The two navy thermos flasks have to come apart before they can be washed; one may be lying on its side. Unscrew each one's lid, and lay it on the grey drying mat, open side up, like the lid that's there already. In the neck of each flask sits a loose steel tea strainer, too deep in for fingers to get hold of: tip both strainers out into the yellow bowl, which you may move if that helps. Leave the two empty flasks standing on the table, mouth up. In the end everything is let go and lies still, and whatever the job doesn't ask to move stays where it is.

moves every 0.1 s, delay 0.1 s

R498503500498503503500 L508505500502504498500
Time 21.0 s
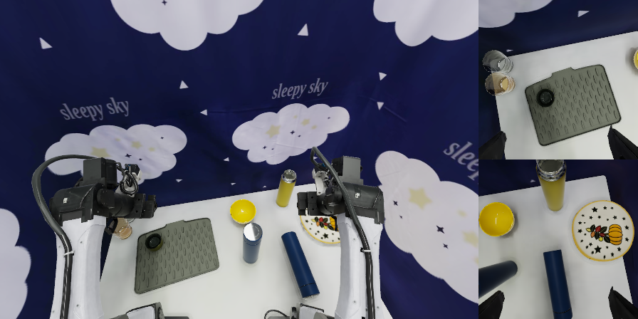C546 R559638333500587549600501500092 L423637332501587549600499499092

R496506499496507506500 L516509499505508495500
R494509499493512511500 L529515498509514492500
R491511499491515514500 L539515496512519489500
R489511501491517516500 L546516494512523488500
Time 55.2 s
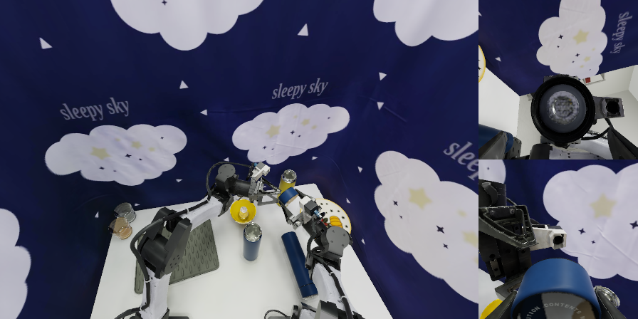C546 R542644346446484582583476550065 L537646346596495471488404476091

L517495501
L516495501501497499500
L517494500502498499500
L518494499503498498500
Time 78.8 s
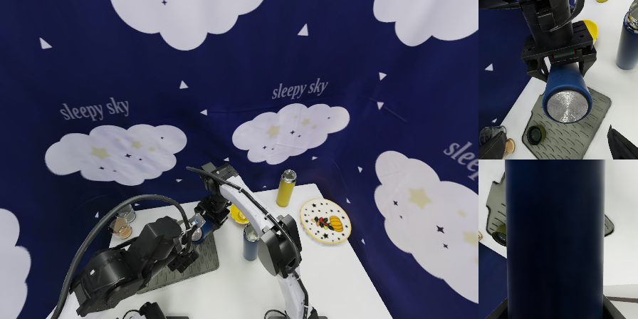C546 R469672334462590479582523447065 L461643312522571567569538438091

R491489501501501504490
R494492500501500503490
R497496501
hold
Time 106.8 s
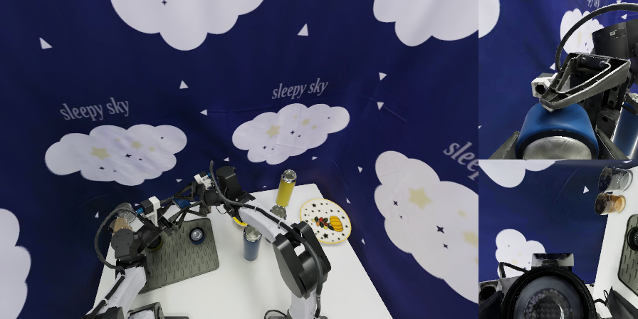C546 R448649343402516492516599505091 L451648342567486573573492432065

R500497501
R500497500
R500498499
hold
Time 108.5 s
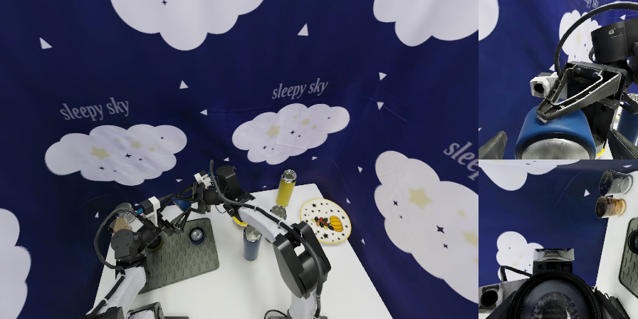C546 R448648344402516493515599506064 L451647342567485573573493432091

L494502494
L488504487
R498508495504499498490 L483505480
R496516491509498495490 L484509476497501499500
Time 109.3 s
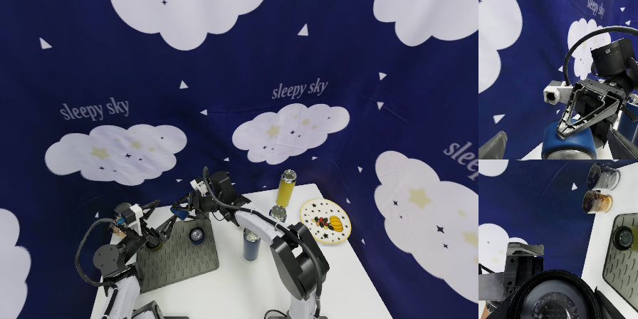C546 R445659337404528491526595518064 L439644334561484578577488437091

R493533485527497488490 L485473491486497479500
R493534485527497488490 L485466493488496479500
R494535486527497487490 L490475496492497485500
R495536486526497486490 L495486498495499491500
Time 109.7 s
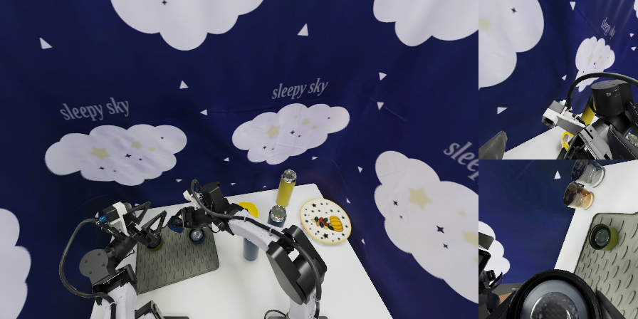C546 R441671330410543495537582544064 L435635331555483582574464443091

R496536487525497486490 L497494500498499495500
R496535488525497486490 L497496501499499497500
R496536488524498485490 L497496501
R496537489524498485490 L497496501
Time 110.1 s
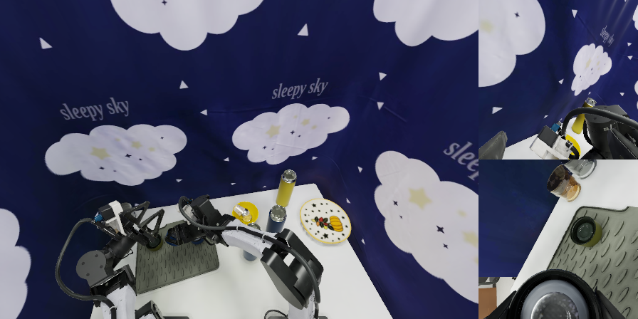C546 R439681324416554501543566562064 L435635330555483582573461444091

R497538490524498484490 L497497501
R497539492524498484490 L497497501
R497542493523498484490 L498499501
R498546493523498483490
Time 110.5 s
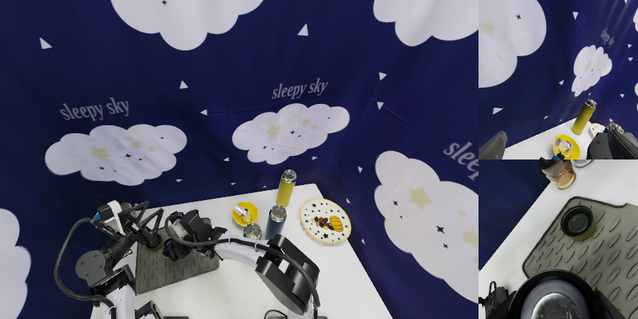C546 R436688318423562512546543577064 L434634330554483582573460444091

R500550494522498481490
R502547495521499482490
R503535500516500486490
R505532503516500486490
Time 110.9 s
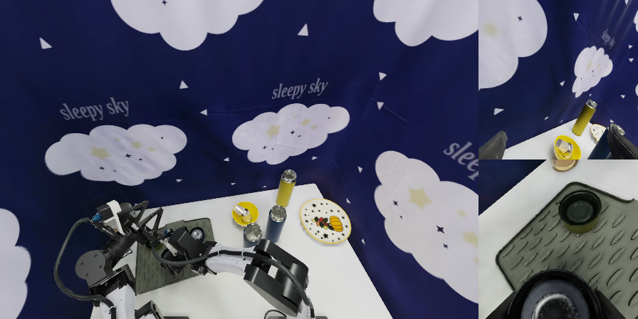C546 R434699314431569522547520586064 L434634331553482583573460444091

R505530505516500486490
R505529504514500487490
R505527504509500491490
R505524505505501494490
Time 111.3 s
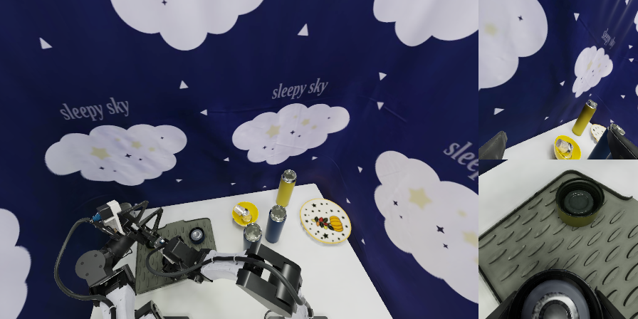C546 R434703314437571531547503588064 L434634331553482583573460444091

R506525504502501495490
R507526502500501495490
R506526501500501495490
R506526501500501496490
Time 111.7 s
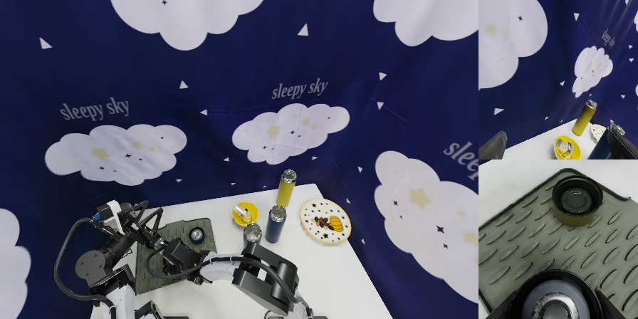C546 R434706315437571532547501588064 L434634331553482583573460444091

R506524500499501496490
R507522499499501495490
R506519500499501496490
R506517500499501496490
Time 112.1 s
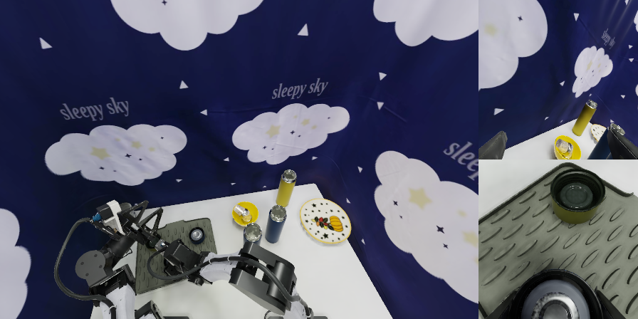C546 R434708315437571533547501588064 L434634331553482583573460444091

R506517500499501496490
R506517500499501496490
R505514500499501496490
R503508500
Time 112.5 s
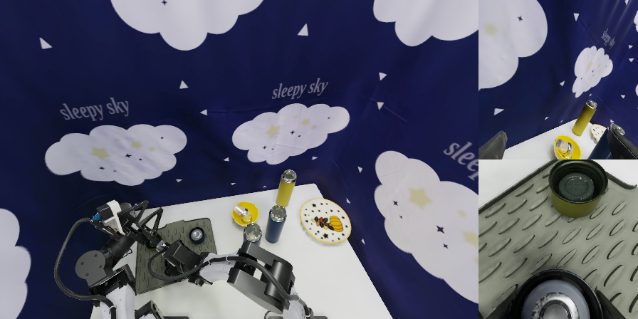C546 R435711315439573532547500588064 L434634331553482583573460444091

R502504501
R502504501
R502504501
R501504501
R502504501
R501503501
R501504501
R501503501
R501503500
R501503501
R501503501
R501503500
R501503500
R501503500
R501503500
R501503500
R501503500499500500528
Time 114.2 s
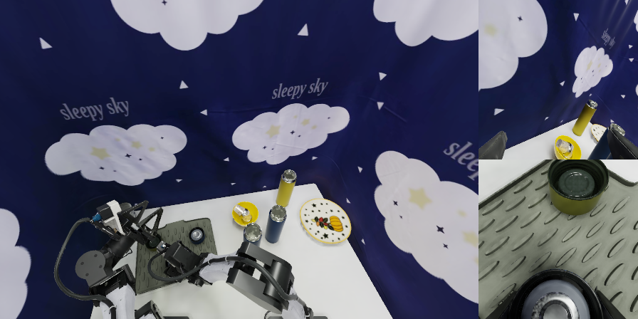C546 R435711315440573533547500588064 L434634331553482583573461444091

R501503500500500500528
R500502499500500500523
R499495500
R499495500
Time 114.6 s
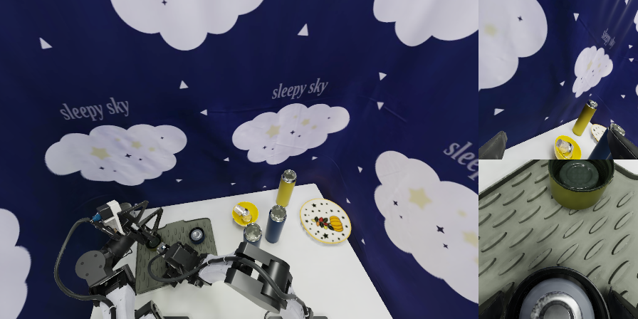C546 R435713314441574533547499588091 L434634331553482583573461444091

R499495500
R502489499
R504482497
R508472495
R511460494
R507449496501500504500
R502440500502500507500
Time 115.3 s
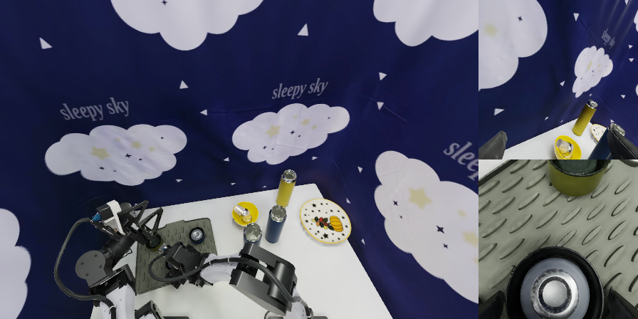C546 R440710312446578531547498588091 L434634331553482583573461444091

R497436504503499508500
R493433507503499510500
R489440509504499511500
R488450508504499511500
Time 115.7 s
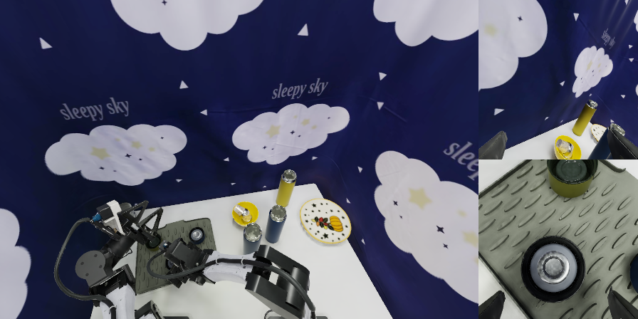C546 R442701312447579531548498588091 L434634331553482583573461444091

R490461506503499510500
R491466504503499509500
R491465504503499509500
R491465504503499509500
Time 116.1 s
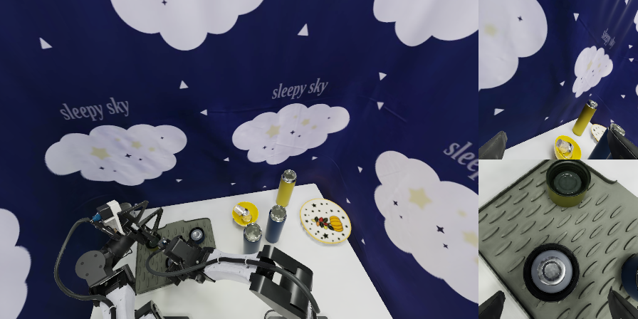C546 R442699312446578531548498588091 L434634331553482583573461444091

R491469504503499508500
R494479503502499505500
R497492500
hold
